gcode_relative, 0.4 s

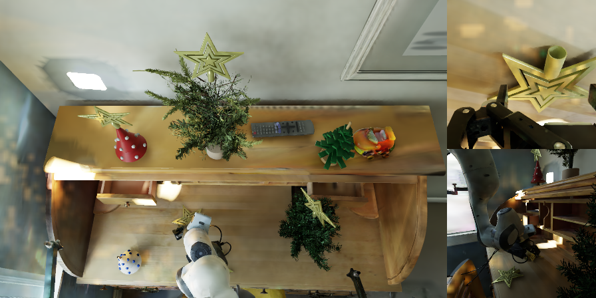R 566 315 16, 43 32 -84, -59 81 0, 83. Camera 295 53 1413, 40 12 -91, 20 -98 -4

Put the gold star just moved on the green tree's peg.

G91 G1 X1.6 Y1.9 Z11.9 A-7.1 B7.2 C-0.7 S82.7
